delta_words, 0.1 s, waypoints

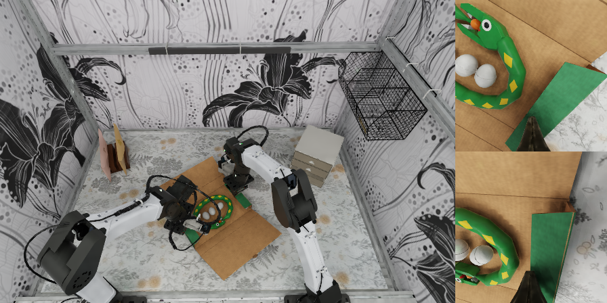R 23 870 499, -18 98 -12, 77 22 60, 0. L -146 859 372, 18 97 14, -39 20 -90, 0. Camera 910, 0 78 63, 100 0 0

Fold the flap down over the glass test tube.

R right 8 down 2 cw 1 tipright 1 L left 4 down 14 near 3 tipnear 1 ccw 1 tipleft 1
